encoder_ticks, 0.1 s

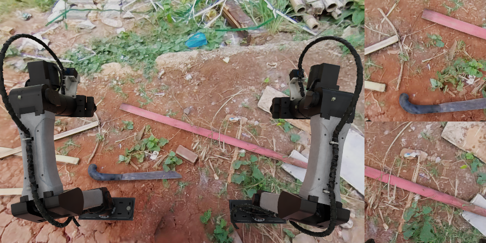R joints -13 77 98 -83 -6 -11, 277 -338 434, 49 0 -87, 0 -100 0, 82. L joints 12 77 98 -84 5 11, 273 339 434, 48 1 -88, 1 -100 -1, 84. Camera -116 -10 1044, 49 2 -87, 2 -100 -1
1902,2919,3163,1106,1977,1918,82,2186,2920,3168,1094,2106,2171,84

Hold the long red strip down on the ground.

1894,2904,3097,1144,1993,1988,68,2122,2918,3110,1136,2092,2195,72
